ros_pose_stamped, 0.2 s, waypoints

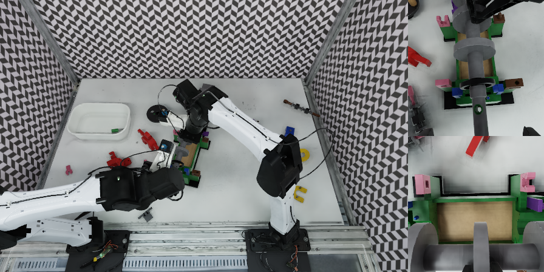R 310 9 168, 10 30 -95, 96 -26 2, 10. L 170 58 206, 67 -24 -71, -34 -94 -1, 66. Camera -119 -39 880, 52 -1 -85, -1 -100 1
right_pose: {position: {x: 0.3102, y: 0.0088, z: 0.1682}, orientation: {x: -0.783, y: -0.601, z: -0.133, w: 0.091}}
right_gripper: {position: 0.0099}
left_pose: {position: {x: 0.1698, y: 0.0578, z: 0.2057}, orientation: {x: 0.910, y: -0.161, z: 0.377, w: 0.063}}
left_gripper: {position: 0.0658}

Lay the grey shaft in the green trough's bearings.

right_pose: {position: {x: 0.3102, y: 0.0089, z: 0.1682}, orientation: {x: -0.784, y: -0.600, z: -0.134, w: 0.090}}
right_gripper: {position: 0.0000}
left_pose: {position: {x: 0.1700, y: 0.0579, z: 0.2059}, orientation: {x: 0.910, y: -0.160, z: 0.378, w: 0.062}}
left_gripper: {position: 0.0663}
